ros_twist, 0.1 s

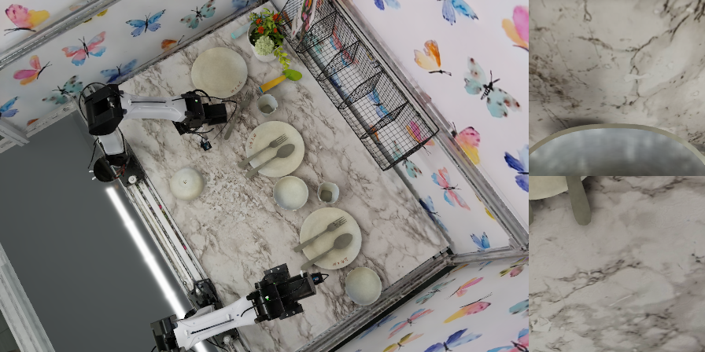R 236 -361 190, 25 -5 -97, -23 -97 0, 89. L 270 280 75, 0 43 -90, -100 3 2, 70. Camera 197 -303 1445, 13 20 -97, 84 -54 0

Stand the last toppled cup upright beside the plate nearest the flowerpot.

right_twist: {linear: {x: 0.000, y: 0.000, z: 0.000}, angular: {x: 0.00, y: 0.00, z: 0.00}}
right_gripper: {position: 0.090}
left_twist: {linear: {x: 0.049, y: 0.083, z: 0.036}, angular: {x: -0.39, y: -0.25, z: 0.58}}
left_gripper: {position: 0.065}
